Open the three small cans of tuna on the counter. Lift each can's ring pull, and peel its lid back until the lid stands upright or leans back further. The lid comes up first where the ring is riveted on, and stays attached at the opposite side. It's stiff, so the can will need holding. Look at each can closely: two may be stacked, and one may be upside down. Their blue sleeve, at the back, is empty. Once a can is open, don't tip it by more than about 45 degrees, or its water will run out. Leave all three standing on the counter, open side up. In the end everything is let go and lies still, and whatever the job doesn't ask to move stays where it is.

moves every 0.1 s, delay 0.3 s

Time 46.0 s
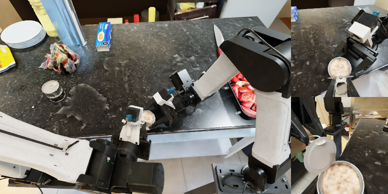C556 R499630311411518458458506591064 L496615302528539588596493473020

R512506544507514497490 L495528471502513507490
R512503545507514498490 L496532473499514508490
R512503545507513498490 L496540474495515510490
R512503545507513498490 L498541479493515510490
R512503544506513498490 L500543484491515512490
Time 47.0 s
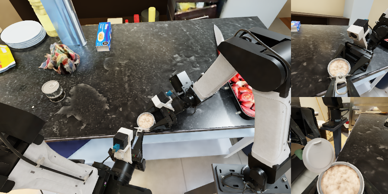C556 R499632314410522461461503592064 L494620301533515593594488469021

R506506512500505497490 L514497514501510508490
R503506504498502497490 L511497507502507508490
R502506500498501497490 L510496506503506507490
R501506498497501497490 L509495506503505506490
R500505497497500497490 L508495504502504505490
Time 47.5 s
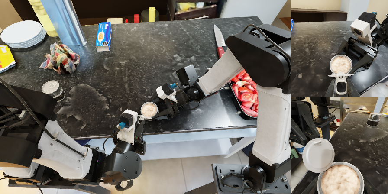C556 R502632323407524472471498596064 L496621311537521590593492464020

R500505495497500498490 L507496502502504504490
R499504495497500498490 L507496501502503503490
R499504495497500498490 L507496501501503503490
R500504495497499499490 L507496500501503503490
R500504495 L507496500501503503490
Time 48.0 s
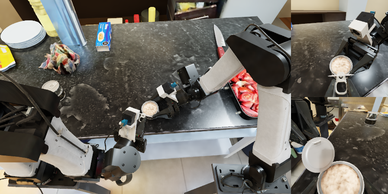C556 R502632324407525473472499596064 L496620312538521590592495462020

R500503495 L507497500501503503490
R500503495 L506497499501503502490
R500503495 L506497499
R500502495 L505497498
R500502495 L504498498
